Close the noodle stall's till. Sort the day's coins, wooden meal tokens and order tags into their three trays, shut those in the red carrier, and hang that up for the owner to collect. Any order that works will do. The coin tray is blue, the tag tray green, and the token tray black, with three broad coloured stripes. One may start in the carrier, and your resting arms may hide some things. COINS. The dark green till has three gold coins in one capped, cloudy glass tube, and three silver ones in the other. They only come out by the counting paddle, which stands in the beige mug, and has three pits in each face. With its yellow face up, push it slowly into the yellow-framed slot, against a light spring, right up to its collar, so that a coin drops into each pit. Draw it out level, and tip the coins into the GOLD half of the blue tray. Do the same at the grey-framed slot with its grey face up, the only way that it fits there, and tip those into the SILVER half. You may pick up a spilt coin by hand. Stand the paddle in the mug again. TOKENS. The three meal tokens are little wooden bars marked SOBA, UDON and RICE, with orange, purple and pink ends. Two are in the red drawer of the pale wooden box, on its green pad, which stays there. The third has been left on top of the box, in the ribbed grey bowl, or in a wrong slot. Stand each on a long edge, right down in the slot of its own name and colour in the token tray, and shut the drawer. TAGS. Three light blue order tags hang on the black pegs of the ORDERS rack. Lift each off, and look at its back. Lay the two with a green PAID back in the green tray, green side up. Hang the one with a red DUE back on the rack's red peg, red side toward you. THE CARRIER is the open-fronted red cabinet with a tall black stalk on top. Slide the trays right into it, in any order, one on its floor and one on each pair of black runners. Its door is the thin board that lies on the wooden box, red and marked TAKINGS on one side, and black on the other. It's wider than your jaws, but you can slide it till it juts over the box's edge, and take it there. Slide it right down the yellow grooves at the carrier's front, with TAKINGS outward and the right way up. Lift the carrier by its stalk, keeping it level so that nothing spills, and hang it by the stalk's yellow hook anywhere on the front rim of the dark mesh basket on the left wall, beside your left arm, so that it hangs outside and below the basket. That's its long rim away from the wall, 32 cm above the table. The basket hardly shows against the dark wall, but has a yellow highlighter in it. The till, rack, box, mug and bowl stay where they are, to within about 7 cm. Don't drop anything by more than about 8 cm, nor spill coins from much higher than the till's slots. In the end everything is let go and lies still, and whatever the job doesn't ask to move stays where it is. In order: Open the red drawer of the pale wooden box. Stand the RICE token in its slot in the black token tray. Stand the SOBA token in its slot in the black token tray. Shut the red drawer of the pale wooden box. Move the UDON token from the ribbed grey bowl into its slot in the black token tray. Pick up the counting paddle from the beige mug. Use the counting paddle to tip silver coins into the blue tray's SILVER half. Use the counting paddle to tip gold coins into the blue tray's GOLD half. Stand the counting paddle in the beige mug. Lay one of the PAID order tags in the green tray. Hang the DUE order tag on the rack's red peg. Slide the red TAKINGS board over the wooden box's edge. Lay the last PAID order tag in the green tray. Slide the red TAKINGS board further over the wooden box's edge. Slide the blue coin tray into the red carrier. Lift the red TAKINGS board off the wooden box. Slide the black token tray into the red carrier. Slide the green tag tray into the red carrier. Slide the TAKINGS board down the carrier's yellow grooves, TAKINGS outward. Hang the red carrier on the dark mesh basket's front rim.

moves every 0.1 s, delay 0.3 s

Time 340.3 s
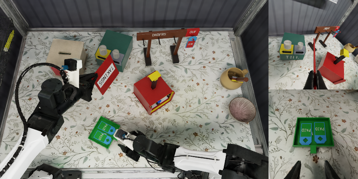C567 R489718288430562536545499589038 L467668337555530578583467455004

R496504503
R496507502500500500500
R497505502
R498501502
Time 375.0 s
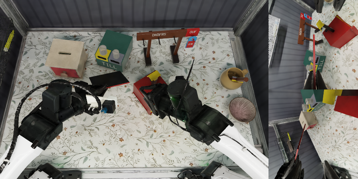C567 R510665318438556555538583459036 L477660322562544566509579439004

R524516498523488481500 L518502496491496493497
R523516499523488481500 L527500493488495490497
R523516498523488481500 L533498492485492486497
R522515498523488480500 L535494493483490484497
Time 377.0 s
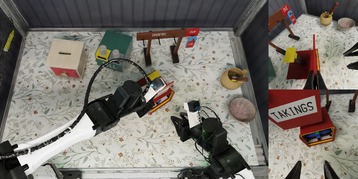C567 R543696308452552571587522544036 L522673322567554551555510417004

R504509500509494494500 L508502503499500496497
R502508500508494495500 L507506502499500497497
R501504500508494496500 L506507502
R501502501508495497500 L505510501
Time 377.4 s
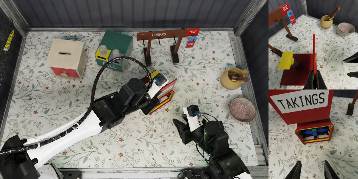C567 R546700307452551572586511549036 L525674324568552551558503419004

R501503501507495497500 L504513500
R500504501507495496500 L503515499
R500504501506496497500 L502514498
R499501501505496498500 L502511498
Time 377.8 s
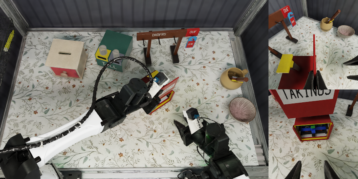C567 R547702306452549573585505553036 L527674325569550552559502419004

R499498502504497499500 L502509498
R498497502504498500500 L502508498
R497497501503498500500 L502508498
R497497501503498500500 L502509498
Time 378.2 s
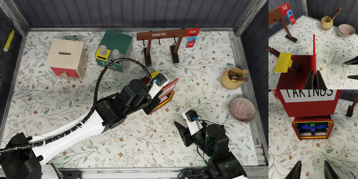C567 R548704306452549573584501555036 L527676325569550552559502419004

R498497501503499500500 L502509498
R499498501 L501508498
L501505498
L501501499
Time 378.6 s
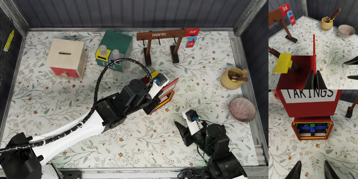C567 R548704307452549573584500555036 L527677325569550552559502419004

hold
hold
hold
hold
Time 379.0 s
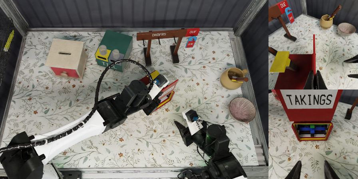C567 R548703307452547574583499555036 L527679325569551551558501419004

L503496502501499499497
L505493505502498498497
L506496506502498499497
L505497507502497500497
L503495507502497499497
L502493505502498499497
L501492504501499499497
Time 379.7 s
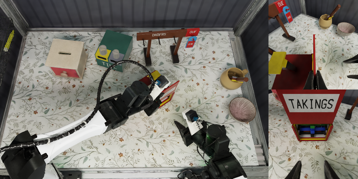C567 R548703307452547574583499555036 L528680324570552550558501418004

L500495502
L500497501500500500497
L500497502
L500497502
L499497502
L500497502
L500497502
L499497502
L500497502
L500497502
L499497501
L499499501
hold
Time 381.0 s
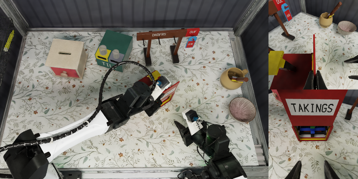C567 R548703307451547574583499555036 L529682324569552550558501419004

hold
hold
hold
L496503503
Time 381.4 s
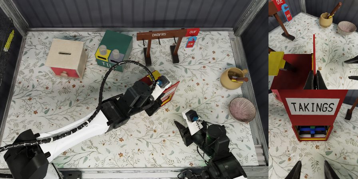C567 R548703307451547574583499555036 L529681324569553550558501419004

L494506505
L493508505
L492510506
L493513505
L495512502
L500507498
L504504494500502500497
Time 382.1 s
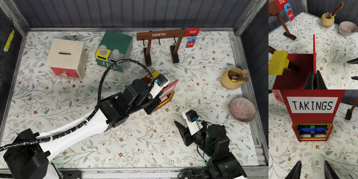C567 R548703307451547574583499555036 L528682326569552550559500419004

L504504494
L502504497
L502504497
L502504496
L502504497
L502504497
L502504497
L502504497
L501504498
L500504498
L499503499
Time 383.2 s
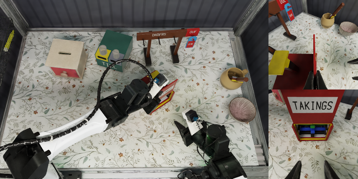C567 R548703307451547574583499555036 L528682327569552550559500419004

L499503499
L499503499
L499503499
L499503499
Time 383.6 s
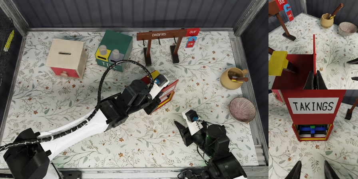C567 R548703307451547574583499555036 L528682326570551550558500419004

L499503499
L499502500
hold
hold
hold
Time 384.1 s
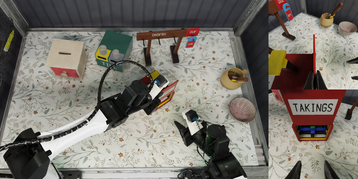C567 R548703307451547574583499555036 L528683326570552550558500419004

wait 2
L500500501501500499497
L501501502502501498497
L501505502
L501507502
L501511502
L501513503
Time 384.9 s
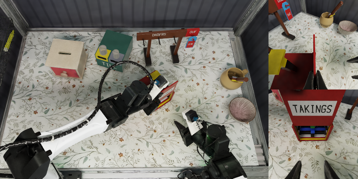C567 R548703307451547574583499555036 L528684326570552549558500418004

L502518503
L502521502
L502522502502500497497
L503520502502500497497
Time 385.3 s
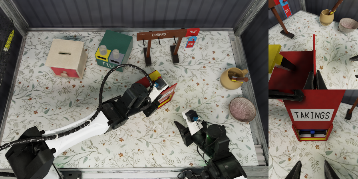C567 R548703307451547574583499555036 L528689326570552549557501418004

L503511503502500497497
L503508503502500497497
L503506502502500497497
L503506502502500497497
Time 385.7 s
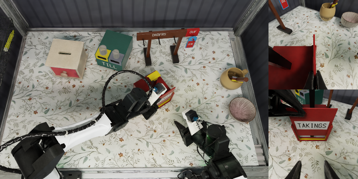C567 R548703307451547574583499555036 L528698325569553549557501418004

L503507502502500497497
L502505501502500497497
L502503501502500497497
L502503501
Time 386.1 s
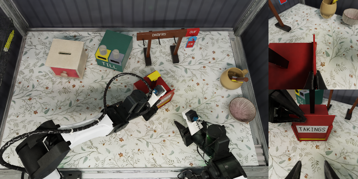C567 R548703307451547574583499555036 L528701325569553549557501418004

L501504501501500498497
L501504501
L501502501
L501502501
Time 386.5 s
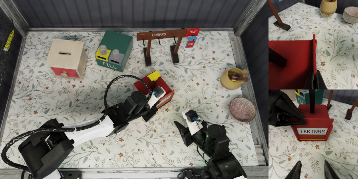C567 R548703307451547574583499555036 L528704325570553549557501418004

L500502501
L500502501
hold
hold
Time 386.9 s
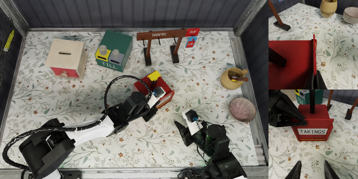C567 R548703307451547574583499555036 L528705325570552549557501418004

hold
hold
R501503500498502500540 L500501500499500500515
R503506499497504500540 L500501500499500500515
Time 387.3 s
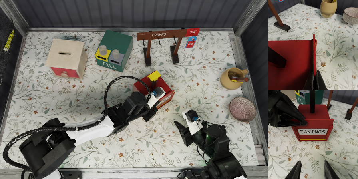C567 R548703307451547574583499555036 L528705325570551549557501418004

R509507501496509500537 L500501500499500500512
R517508504496515499516
R522507507497519499509 L495490498
R524507509498520499500 L490481496
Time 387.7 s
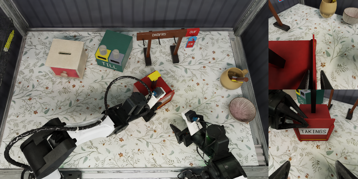C567 R547704306451548573583499556079 L528705325571551549557500418017

R521506509498518499500 L486469490500498500500
R518503508499515499500 L483457484500496499500
R513501506500510499500 L486456489504488496500
R509501504500507500500 L491463495506481494500
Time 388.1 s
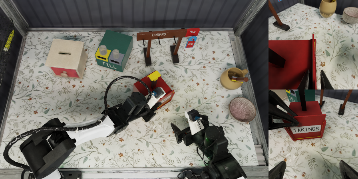C567 R551705308461549578590500544091 L528705325570552548557500418017

R507501503500505500500 L495478501505475495532
R505501502500504500500 L496484508505471495532
R505501502500504500500 L494480513507468494517
R505501502500504500500 L493478514508467493500
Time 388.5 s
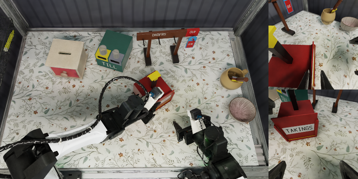C567 R554705309467550580592499538091 L526694321568548556563501422025

R504501502500503500500 L492476514509467493500
R503500502 L490474513509466493500
L489473512509466492500
L489474510509466493500
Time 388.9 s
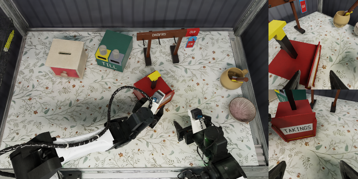C567 R555706309469550581593499536091 L526694321552544573580505440049

L487477510509467494500
L486479509509468495500
L485485513506475497500
L485490515504482498500
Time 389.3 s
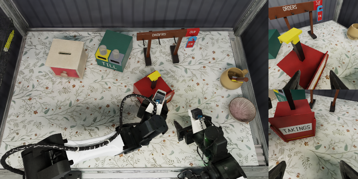C567 R555706309470550581594499535091 L527689323533535588593503464049

L487493516503488499500
L490494515502492500500
L492494515502493500500
L494491512502495499500
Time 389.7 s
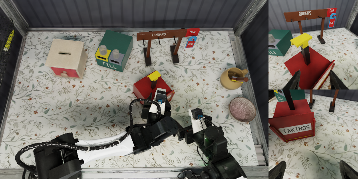C567 R555706309470550581594499535091 L526687325516530594598502482049

L496491510502496499500
L497492510502496499500
L497494511502497500500
L498494510502497500500
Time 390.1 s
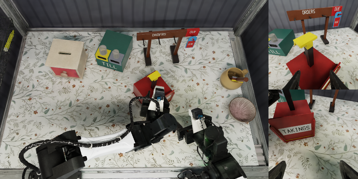C567 R555706309470550581594499535091 L524689328513530595599503486049

L498492507502498500500
L499490505
L499490504
L499490504
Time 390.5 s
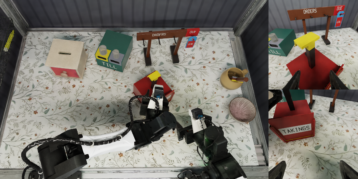C567 R555706309470550581594499535091 L524690330511530595599503487049

L499491504
L499491504
L499493503
L498496501
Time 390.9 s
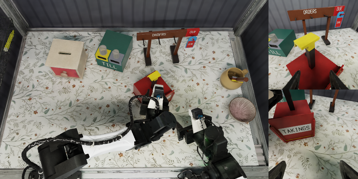C567 R555706309470550581594499535091 L524690330511529595599503487049

L498498500
L498499500
L498499500
hold
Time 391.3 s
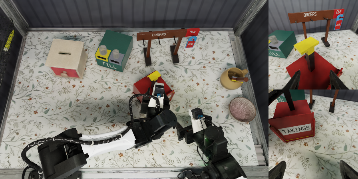C567 R555706309470550581594499535091 L524688331511528595599502487049

hold
hold
hold
hold
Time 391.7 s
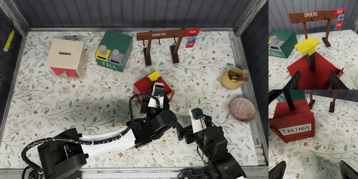C567 R555706309470550581594499535091 L524688331510528595599503488049

L500501505
L500503511
L500505518
L501508523
L505511523
L508512520499503499500
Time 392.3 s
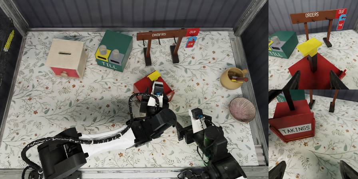C567 R555706309470550581594499535091 L523688333509528596599503490049

L510509516499504499500
L511508514499504498500
L510506509499504498500
L509506505500503498500
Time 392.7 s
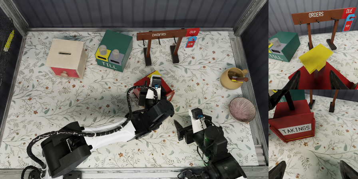C567 R555706309470550581594499535091 L521690341506528596600504492049

L507505501
L506505500500502498500
L505505500500502498460
L505505500500502498460
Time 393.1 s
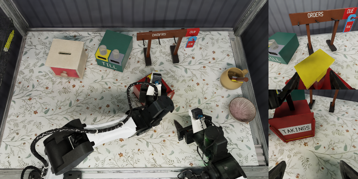C567 R555706309470550581594499535091 L522690344507528596600504492049

L505505500500502498469
L502507500500501500480
L502506500500501500480
L502506500500501500480
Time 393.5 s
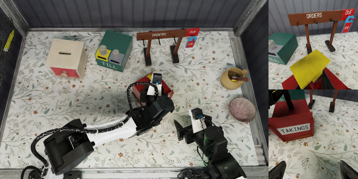C567 R555706309470550581594499535091 L523690344508528596600502491021

L502496499
L502487498499502500490
L499478498499501500490
L497469498499500500490
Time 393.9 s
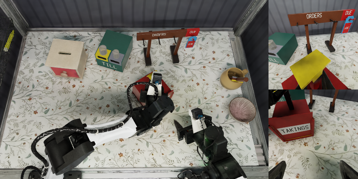C567 R555706309470550581594499535091 L523690344508528596600502491020

L483468495499496500490
L469468492500493500490
L456465491501490499490
L446462491502486497490
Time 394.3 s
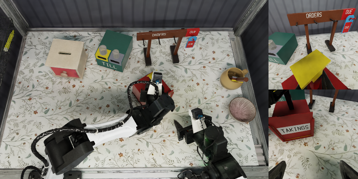C567 R555706309470550581594499535091 L523690344508529595600503491020

L449461495504485496490
L447458496506483494490
L447455495507483493490
L452455494508484492490
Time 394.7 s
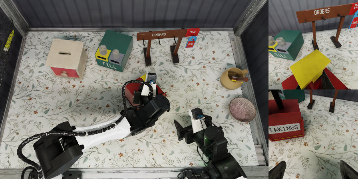C567 R555706309470550581594499535091 L514689341503535594599508494020

L450452494508483492490
L447452494509482492490
L451456493508484492490
L447458492508483493490
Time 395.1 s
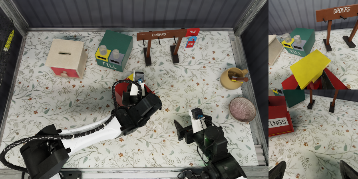C567 R555706309470550581594499535091 L502686340492536593599510504020

L445459492509482494490
L450461492509483494490
L447461491509483495490
L445461490509482495490
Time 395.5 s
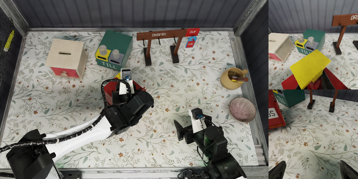C567 R555706309470550581594499535091 L490681340483535592599508515020

L449462490508483496490
L446462489509483497490
L444462488509482497490
L449464488509484497490
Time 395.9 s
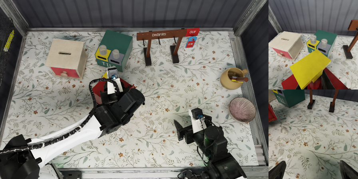C567 R555706309470550581594499535091 L478678339474535590596507526020

L446463488509483498490
L445464487509483498490
L449467487508484499490
L447465486509483499490
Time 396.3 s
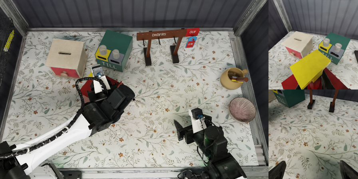C567 R555706309470550581594499535091 L466674338464536586593506536020

L446463486509483499490
L450464487509484499490
L448461486510484498490
L448460486510484498490
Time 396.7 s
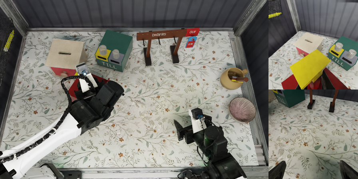C567 R555706309470550581594499535091 L454670336455536582589505546020

L456462487510486498490
L454462486509486499490
L453463486508486500490
L456463487508487500490
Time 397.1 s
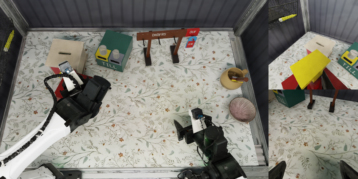C567 R555706309470550581594499535091 L441667335446537576582504557020

L454461486508486500490
L455460485508487500490
L459461486508488500490
L461464486508489500490
